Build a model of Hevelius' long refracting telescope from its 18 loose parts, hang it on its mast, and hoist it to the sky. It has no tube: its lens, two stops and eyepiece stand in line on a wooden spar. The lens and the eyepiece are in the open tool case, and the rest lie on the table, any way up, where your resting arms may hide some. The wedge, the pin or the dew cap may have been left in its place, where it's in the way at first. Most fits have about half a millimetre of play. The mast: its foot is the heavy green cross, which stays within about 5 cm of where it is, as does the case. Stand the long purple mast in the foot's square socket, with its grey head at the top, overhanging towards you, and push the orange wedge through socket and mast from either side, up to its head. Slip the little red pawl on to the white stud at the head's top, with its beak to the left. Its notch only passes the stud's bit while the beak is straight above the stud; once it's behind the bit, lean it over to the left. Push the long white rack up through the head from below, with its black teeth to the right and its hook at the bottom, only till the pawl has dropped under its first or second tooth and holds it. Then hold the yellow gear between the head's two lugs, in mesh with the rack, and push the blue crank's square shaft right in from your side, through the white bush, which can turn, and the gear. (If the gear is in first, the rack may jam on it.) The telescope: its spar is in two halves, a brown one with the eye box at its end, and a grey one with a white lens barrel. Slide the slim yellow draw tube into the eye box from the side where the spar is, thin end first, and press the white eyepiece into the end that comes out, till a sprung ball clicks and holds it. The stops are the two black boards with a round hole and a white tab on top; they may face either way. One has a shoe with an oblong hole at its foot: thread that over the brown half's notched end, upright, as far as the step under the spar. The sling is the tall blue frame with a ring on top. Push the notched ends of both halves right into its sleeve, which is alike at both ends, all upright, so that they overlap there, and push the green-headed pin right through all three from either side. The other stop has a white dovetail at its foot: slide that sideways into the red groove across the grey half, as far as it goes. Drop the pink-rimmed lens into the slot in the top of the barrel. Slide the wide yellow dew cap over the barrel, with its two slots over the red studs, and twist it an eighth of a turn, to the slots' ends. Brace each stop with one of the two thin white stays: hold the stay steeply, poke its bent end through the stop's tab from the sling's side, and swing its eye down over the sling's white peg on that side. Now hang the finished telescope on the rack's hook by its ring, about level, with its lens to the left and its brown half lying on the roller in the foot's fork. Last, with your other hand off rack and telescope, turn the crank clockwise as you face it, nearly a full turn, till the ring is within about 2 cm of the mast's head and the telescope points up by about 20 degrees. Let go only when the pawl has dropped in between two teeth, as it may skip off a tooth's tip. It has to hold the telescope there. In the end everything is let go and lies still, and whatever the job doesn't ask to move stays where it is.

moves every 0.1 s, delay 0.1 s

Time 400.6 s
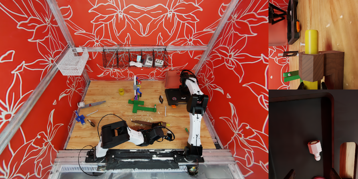C550 R615708409524597507497508400048 L550707338551544574493588453024

R506500497498501497500
R502501498
hold
R499502500
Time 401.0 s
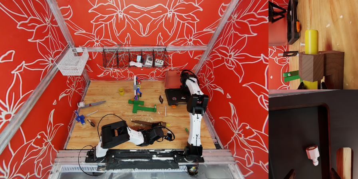C550 R617707408527596506496507400048 L550707338551544574493588453024

R499502500
hold
hold
hold
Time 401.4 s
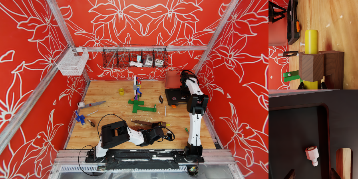C550 R617708408527596505496506400048 L550707338551544574493588453024

hold
R499499501499496501500 L501500500500497500490
R499499501499493501500 L501500499500494500490
R499498501498490501500 L501500500500489500490
R499497501497488501500 L501500500500486500490
R499497501497487501500 L502500500500483499490
R499496501497487501500 L503502501500482498490
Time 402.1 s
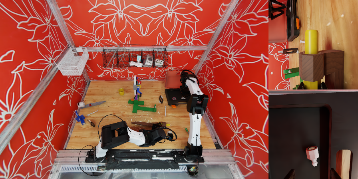C550 R617707409527596505504504400048 L550706337544545577495587452024

R499497500496486501500 L501503503500482498490
R499497500496486501500 L499503504501482498490
R499498500498490501500 L498502504502484498490
R498499499498493501500 L499503504502487498490
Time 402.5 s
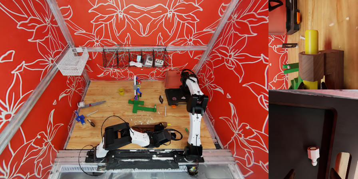C550 R618706409527596505515501401048 L551706337534546582502587450024

R498500499499496502500 L498503503502490499490
R498500499499497502500 L499502504503492499490
R498500500500497502500 L500502504503494499490
R498500500 L501502503503495499490
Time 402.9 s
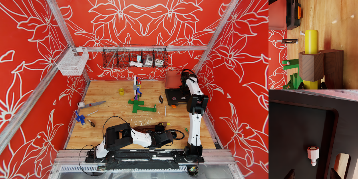C550 R618706409527596505518501402048 L551706337530547583504587450024

R498500500 L502502503503496499490
R498499499 L501501502502496499490
R499498499 L501500501502498499490
R499497500
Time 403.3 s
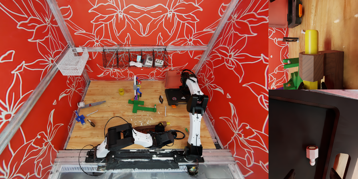C550 R617708408525597504519499402048 L551707337527544585506588452024

R500495501
R501493503
R501493503
R501493503
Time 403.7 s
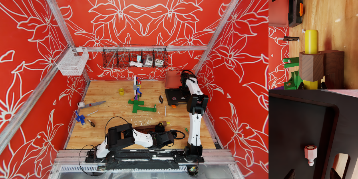C550 R617708408525597504520499402048 L551707337527544586506588453024

R501493502
R502500502502501499483
R503506503502501499483
R505514502501501499491
R506519502
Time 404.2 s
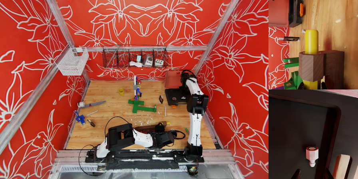C550 R617710408525597505519500402032 L551707337527544586507588453024

R506515502
R505513503
R504513503
R503515501
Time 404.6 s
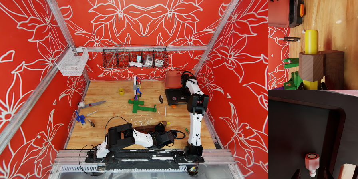C550 R619713409525597506518501402032 L551707337527543586507588453024

R503514500
R503513500
R504513500
R504514499
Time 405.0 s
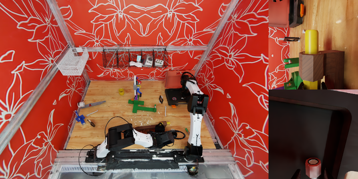C550 R620716409525597506518501402032 L551707337527543586507588453024

R503513499
R502511499
R501509499
R500508498
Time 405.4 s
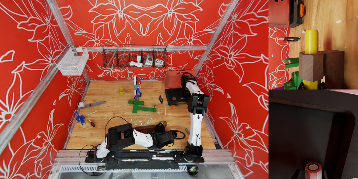C550 R620717410525596507518502402032 L551707337527543586507588453024

R500508498
R500508497
R500508497
R500508498
R500506499
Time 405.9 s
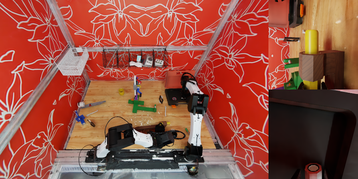C550 R620718409525597506519501402032 L551707337527544586507588453024

R500506499
R501505499
R500505499
R500505499
R500504499
R500502500
hold
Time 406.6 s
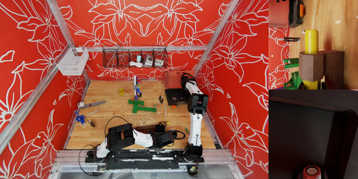C550 R620719409526597505519500402032 L551707337528544586507588453024

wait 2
R500497500500499501500
R500494500500498502500
R500494500
R500495501
R500496500
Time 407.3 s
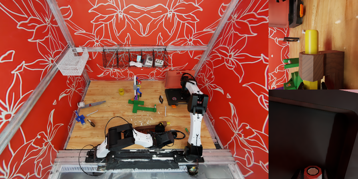C550 R620719410526596506520500402032 L551707337528544586507588453024

R500497500
R499497499
R500497499
R499498499
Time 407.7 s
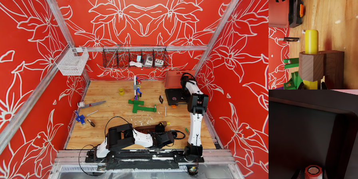C550 R621718409526597506521500402032 L551707337528544586507588453024

R499498500
R499498501
R499498501
hold
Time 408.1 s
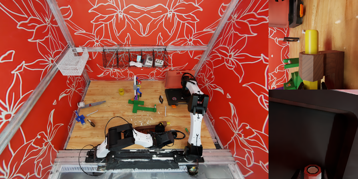C550 R620718409524597506520501402032 L551707337528544586507588453024

hold
hold
R500499500500500500469
R500499500500500500469
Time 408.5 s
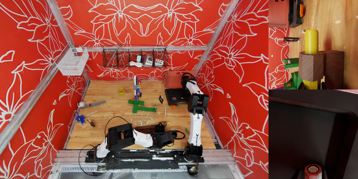C550 R620718409524597506520501402022 L551707337528544586507588453024

R500500500500500500480
R500500500500500499480
R500499500500500499480
R500499500
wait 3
R500489500
R500478500
R495470497499500499490
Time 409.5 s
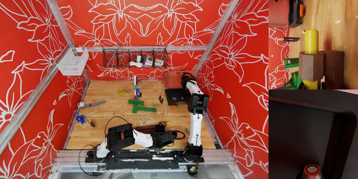C550 R620716409524597505520501402022 L551707337528544586507588453024

R490470491497500499490
R482481476492501499490
R473489465489503499490
R477491471492503499490
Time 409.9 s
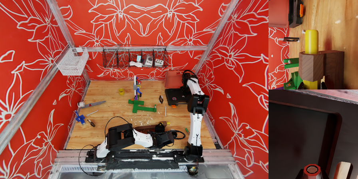C550 R617711406524597501520496402022 L551707337528544586507588453024

R475485471496503499490
R475480472499504498490
R472480469499505498490
R469481471501505498490
